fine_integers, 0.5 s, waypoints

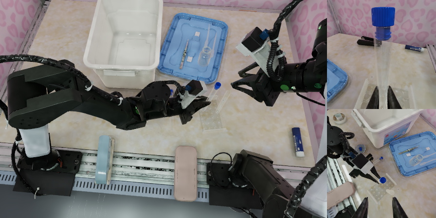R 183 -233 279, 36 60 -71, 86 -51 0, 36. L 202 -182 116, 33 -92 -20, -94 -34 3, 13. Camera -99 -71 704, 41 3 -91, 8 -100 0
18330,-23308,27880,-22639,-12827,-9317,3610,20172,-18194,11573,16398,-11222,13128,1314

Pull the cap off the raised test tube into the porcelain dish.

20296,-20332,24012,-22795,-12560,-9361,3612,19997,-18601,13756,15345,-10825,13940,0
